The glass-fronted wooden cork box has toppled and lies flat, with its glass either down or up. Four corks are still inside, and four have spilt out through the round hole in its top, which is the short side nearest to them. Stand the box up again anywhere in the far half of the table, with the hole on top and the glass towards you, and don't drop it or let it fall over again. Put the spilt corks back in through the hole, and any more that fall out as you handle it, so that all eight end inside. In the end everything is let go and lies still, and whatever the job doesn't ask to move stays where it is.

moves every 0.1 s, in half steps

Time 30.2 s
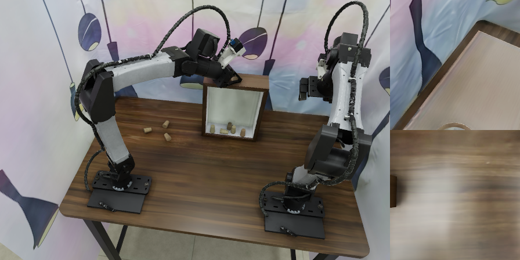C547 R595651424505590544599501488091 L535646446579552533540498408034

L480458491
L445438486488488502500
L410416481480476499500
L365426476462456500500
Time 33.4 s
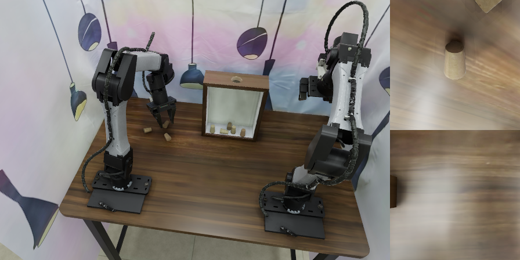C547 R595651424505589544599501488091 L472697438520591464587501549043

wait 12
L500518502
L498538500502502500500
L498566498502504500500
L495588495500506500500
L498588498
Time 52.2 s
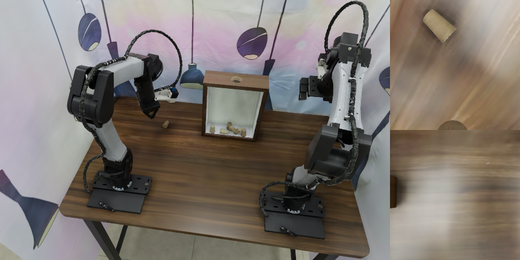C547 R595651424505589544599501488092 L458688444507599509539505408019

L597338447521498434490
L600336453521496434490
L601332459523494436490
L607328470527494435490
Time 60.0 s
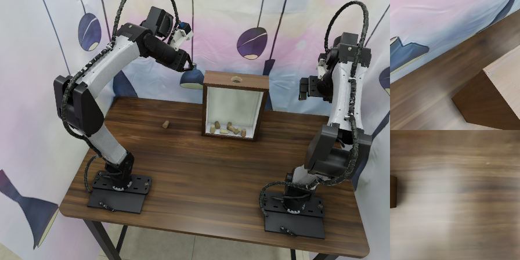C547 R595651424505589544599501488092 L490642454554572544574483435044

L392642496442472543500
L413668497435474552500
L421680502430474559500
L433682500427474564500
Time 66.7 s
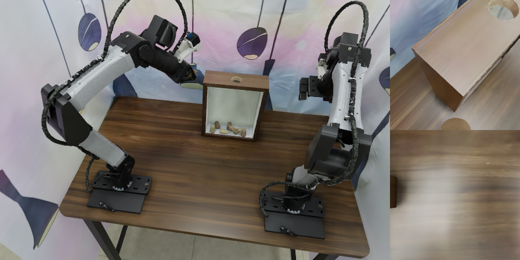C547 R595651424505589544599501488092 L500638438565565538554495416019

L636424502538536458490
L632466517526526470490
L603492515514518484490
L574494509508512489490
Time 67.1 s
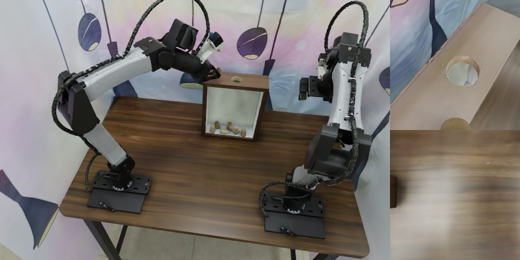C547 R595651424505589544599501488092 L519640441575557533543497410019

L537474503508506489490
L518458497510504486490
L509454495510504486490
L507454493510504486490
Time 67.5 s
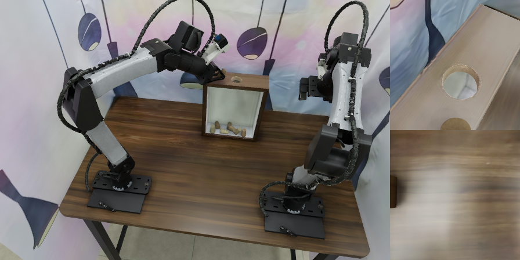C547 R595651424505589544599501488092 L522641442575557533542497409019

L505458491508504489490
L505458491508504489490
L503460491507504491490
L501464492507502491490
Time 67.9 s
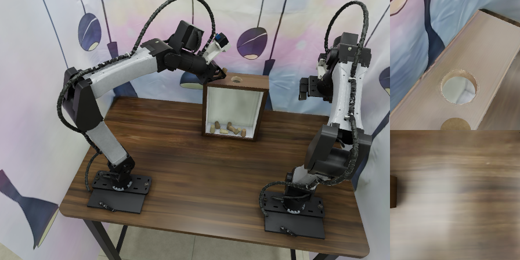C547 R595651424505589544599501488092 L522639441577555533541498409019

L499468492505502491490
L499478494503502493490
L499490496
hold
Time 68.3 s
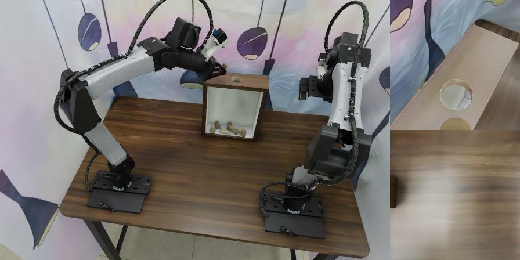C547 R595651424505589544599501488092 L522635441579551534540498409019

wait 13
L513504506
L526504512
L552514523
L572520534
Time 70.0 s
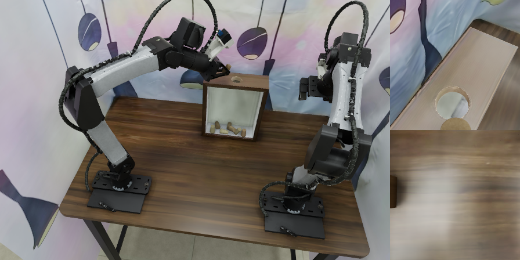C547 R595651424505589544599501488092 L527637441579552532538498408019

L570528536
L562530535
L536526527504494497490
L521522519505494495490
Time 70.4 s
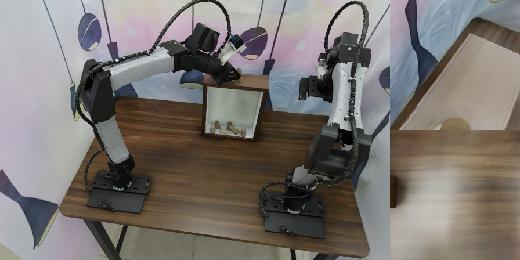C547 R595651424505589544599501488092 L535642445579553531538498407019

L510522513503494495490
L505530509
L503518508
L503508508
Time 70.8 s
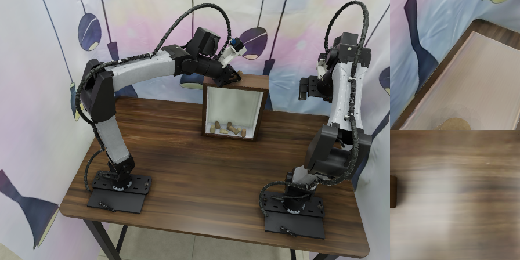C547 R595651424505589544599501488092 L536645445579552531538498408019

L501506506
L501508506
L499510504
L499510504
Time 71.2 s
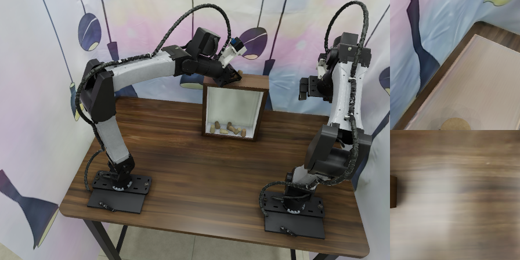C547 R595651424505589544599501488092 L536645446579552532539498408019

L498508502
hold
hold
hold
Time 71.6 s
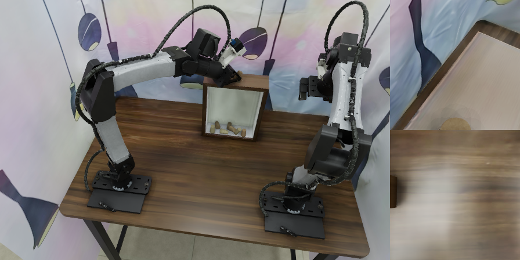C547 R595651424505589544599501488092 L536646446579552533540498408019

hold
L500500500500500502517
L500500500500500502517
L500500500500500500515
hold
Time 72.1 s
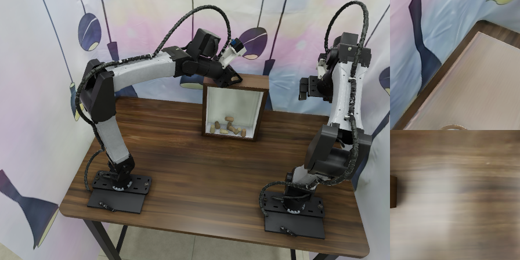C547 R595651424505589544599501488092 L536646446579552533540498408034

hold
hold
L493482497
L485466492
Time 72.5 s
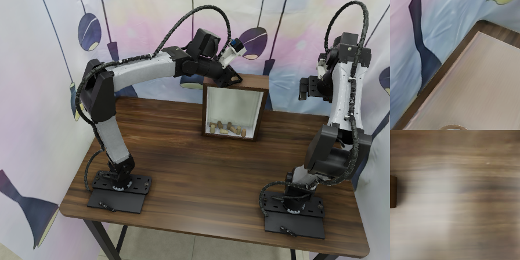C547 R595651424505589544599501488092 L536646446579552533540498408034

L457452480505502503505
L431440470510502502505
L400438456508502501509
L383448449506502499507
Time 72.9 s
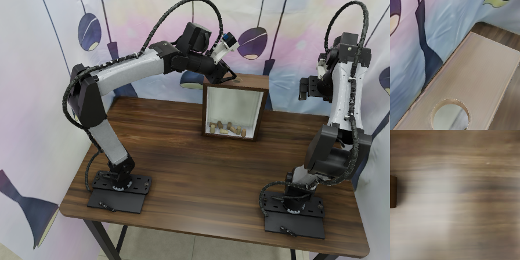C547 R595651424505589544599501488092 L527637442579550535540500408043

L398480456498500502500
L426504463491502505500
L462518475491506507500
L482524485491506507500
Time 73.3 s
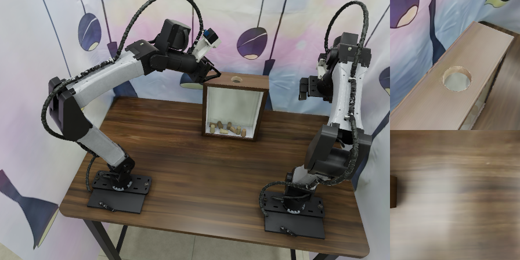C547 R595651424505589544599501488092 L516633438579549536542499409045

L490520489493506507500
L493512491497504505500
L493508493
L493506493
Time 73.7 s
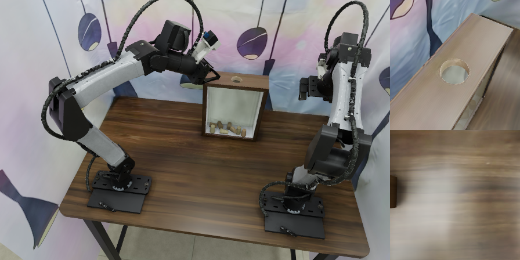C547 R595651424505589544599501488092 L515635437579551534541498409045

L493504495
L495502495
L497500496
hold
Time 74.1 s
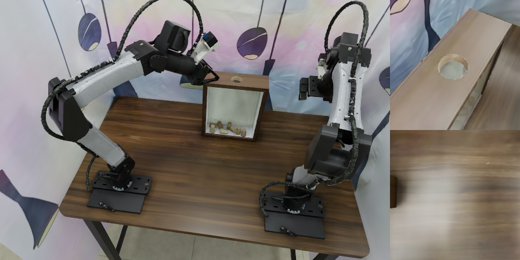C547 R595651424505589544599501488092 L515635436578552533540498408045

hold
hold
hold
hold
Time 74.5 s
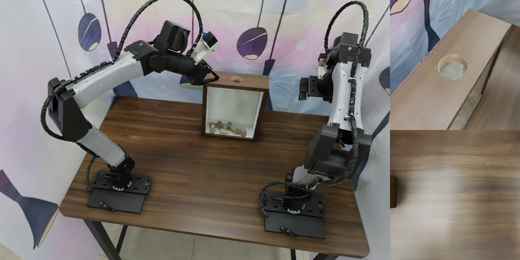C547 R595651424505589544599501488092 L515635436579552533540499408045

hold
hold
hold
hold
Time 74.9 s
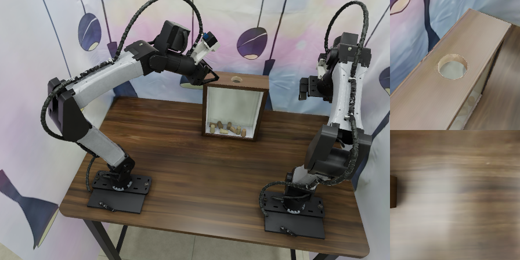C547 R595651424505589544599501488092 L515635436579552533540499408045

hold
hold
hold
hold
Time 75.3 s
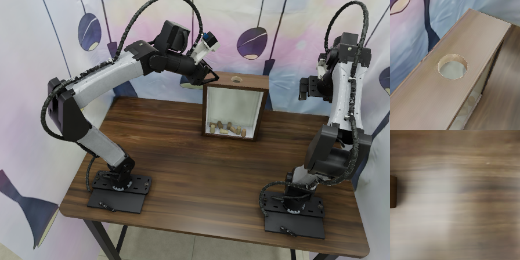C547 R595651424505589544599501488092 L515635436579552533540499408045

done
